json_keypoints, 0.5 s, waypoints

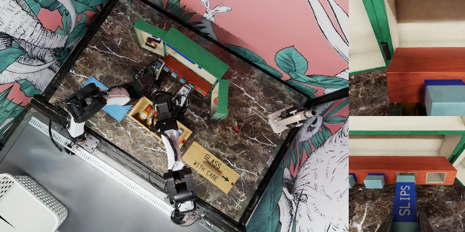R 422 -27 112, 81 -4 -58, -5 -100 -1, 25. L 489 137 45, 89 -7 -46, -7 -100 0, 14. Camera 203 -116 1229, 10 7 -99, 53 -85 0
{"right": {"points": [324.0, -22.2, 181.3, 422.8, -3.9, 111.9, 420.4, -49.3, 111.3]}, "left": {"points": [382.5, 144.5, 100.5, 487.6, 119.6, 45.5, 490.1, 153.6, 45.4]}}

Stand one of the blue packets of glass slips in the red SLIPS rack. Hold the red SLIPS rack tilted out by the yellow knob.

{"right": {"points": [329.2, -21.9, 175.8, 428.4, -9.3, 107.2, 426.3, -44.7, 106.8]}, "left": {"points": [385.3, 145.9, 93.4, 490.0, 128.3, 36.6, 491.5, 148.2, 36.6]}}
